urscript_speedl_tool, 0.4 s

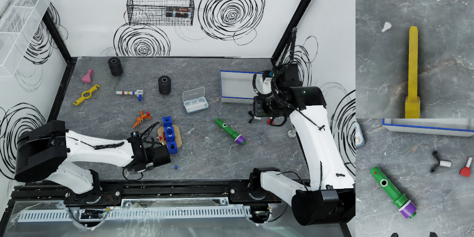R 308 621 438, -1 87 49, 100 0 1, 29. L -125 826 309, -10 93 35, 97 1 26, 34. Camera 860, 2 85 53, 100 -3 0

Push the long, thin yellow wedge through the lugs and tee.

speedl(in_tool([0.000, 0.000, 0.000, 0.00, 0.00, 0.00]), a=5) # right
rq_move(180) # right
speedl(in_tool([-0.002, 0.000, 0.023, -0.01, 0.00, 0.01]), a=5) # left
rq_move(163) # left
